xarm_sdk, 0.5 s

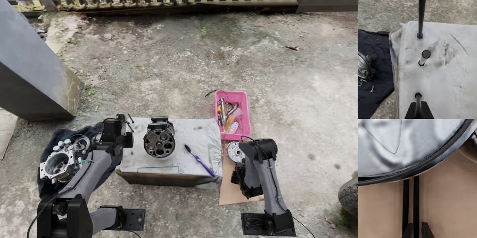R 236 -278 23, 44 -9 -89, -22 -98 -1, 11. L 345 319 319, 53 3 -85, 5 -100 0, 7. Camera 50 47 1106, 45 3 -89, 3 -100 -2
right.set_servo_cartesian([236.4, -277.6, 23.5, -179.2, -26.6, -13.0])
right.set_gripper_position(104)
left.set_servo_cartesian([345.2, 318.6, 318.7, -180.0, -32.2, 2.9])
left.set_gripper_position(67)

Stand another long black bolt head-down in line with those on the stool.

right.set_servo_cartesian([235.1, -277.9, 18.1, -179.5, -26.2, -12.9])
right.set_gripper_position(97)
left.set_servo_cartesian([345.3, 318.6, 318.7, -180.0, -32.2, 2.9])
left.set_gripper_position(0)
